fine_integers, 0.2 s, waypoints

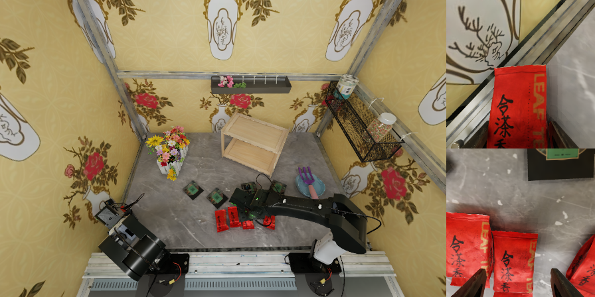R 185 -48 57, 25 3 -97, 13 -99 1, 63. L 179 530 14, 45 41 -79, 66 -75 -2, 57. Camera -116 71 883, 64 -1 -77, -1 -100 0
18498,-4844,5659,-31000,-2084,-3907,6285,17908,52955,1425,-25897,-9714,-8692,5688

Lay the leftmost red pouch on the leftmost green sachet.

17478,-4818,4727,-31035,-2130,-3828,6202,17744,53086,1437,-25782,-9725,-8588,3616
